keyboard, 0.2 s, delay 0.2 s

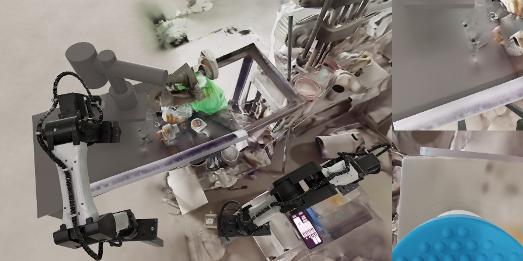R 562 888 293, 36 91 22, 50 1 -87, 78. L -314 665 380, 0 88 48, 100 -2 3, 94. Camera 967, -1 86 50, 100 1 0

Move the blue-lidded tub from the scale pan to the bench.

R> a1 r1 x6
